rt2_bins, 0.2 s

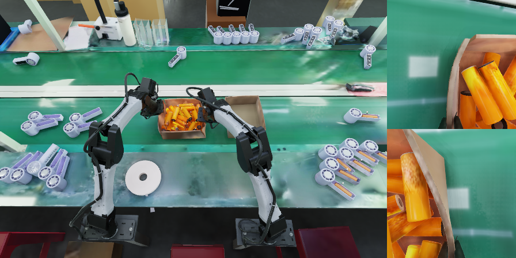R 513 -70 44, 44 12 -89, -1 -99 -14, 4. L 534 165 60, 38 -20 -90, 5 -97 24, 5. Camera -104 -45 946, 52 3 -85, 3 -100 -2

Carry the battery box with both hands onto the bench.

0 128 128 128 128 128 128 255 128 128 128 128 128 128 255
